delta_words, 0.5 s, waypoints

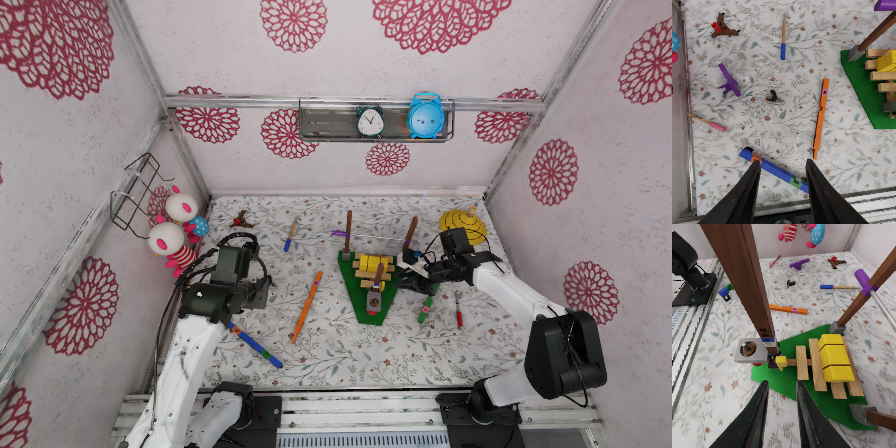R 189 757 393, -82 57 8, 11 2 99, 29. L -193 703 337, 5 87 50, 99 1 -13, 48. Camera 909, 1 79 62, 100 -2 0

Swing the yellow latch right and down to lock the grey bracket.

R left 24 down 14 away 7 tipaway 4 cw 2 L right 0 tipaway 0 open 1
